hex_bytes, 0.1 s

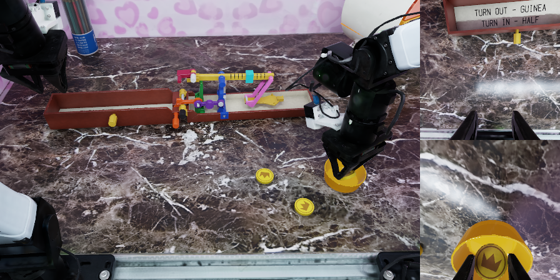R 241 506 412, 2 100 -4, 87 0 50, 33. L -272 347 467, 0 98 20, 100 0 0, 37. Camera 540, -2 72 70, 100 2 0

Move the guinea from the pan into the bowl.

8008008008018077FAAB480080080080080080099D
